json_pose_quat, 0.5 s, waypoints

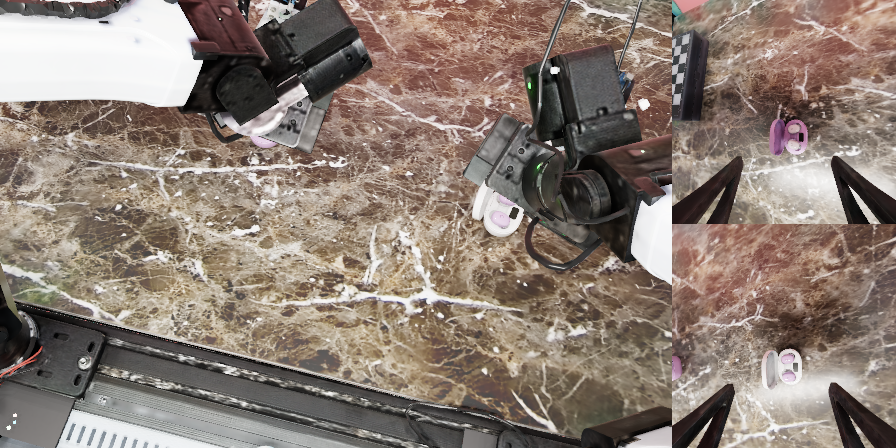R 265 -183 96, 47 11 -87, -25 -93 -25, 92. L 299 108 100, 55 21 -81, -1 -97 -26, 91. Camera -94 -70 700, 40 10 -91, 23 -97 0
{"right": {"position": [0.265, -0.183, 0.096], "rotation": [0.094, -0.955, 0.156, -0.232], "gripper": 0.092}, "left": {"position": [0.299, 0.108, 0.100], "rotation": [0.125, -0.950, 0.042, -0.282], "gripper": 0.091}}

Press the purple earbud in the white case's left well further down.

{"right": {"position": [0.257, -0.173, 0.081], "rotation": [0.127, -0.981, 0.115, -0.094]}, "left": {"position": [0.292, 0.113, 0.070], "rotation": [0.139, -0.957, 0.039, -0.252], "gripper": 0.092}}
